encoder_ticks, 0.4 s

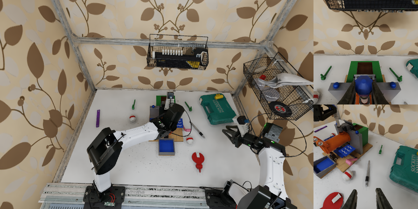R joints -32 60 47 -43 -60 -52, 272 -302 216, 70 59 -41, 65 -76 0, 29. L joints -53 104 77 5 -51 -17, 411 -4 250, 97 3 -24, 3 -100 -1, 25. Camera -128 51 879, 64 1 -77, 3 -100 1
1689,2726,2581,1561,1362,1452,29,1450,3229,2928,2102,1465,1858,25

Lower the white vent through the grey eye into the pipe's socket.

1689,2726,2581,1561,1362,1452,29,1450,3237,2899,2137,1467,1856,0
